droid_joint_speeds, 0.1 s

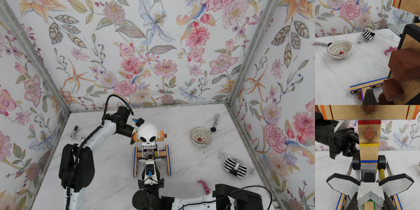R joints 75 97 44 34 75 20, 252 -2 174, 100 -2 -9, -2 -100 -1, 29. L joints -20 130 110 -56 74 75, 386 -7 174, -26 -93 -28, -96 27 0, 0. Camera -60 -28 866, 70 -3 -72, -6 -100 -2

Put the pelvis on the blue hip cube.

[-0.03, 0.00, 0.01, -0.01, -0.01, -0.01, 1.00, -0.01, -0.01, -0.02, -0.07, 0.02, 0.02, 1.00]
